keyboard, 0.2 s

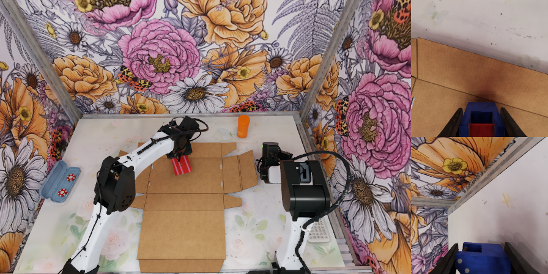R 348 850 568, 67 49 56, -13 81 -57, 54. L -121 835 606, -13 89 45, 96 0 28, 42. Camera 897, 0 77 63, 100 0 0

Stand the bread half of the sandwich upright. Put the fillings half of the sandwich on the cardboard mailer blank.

R> x11 L> r1 x11
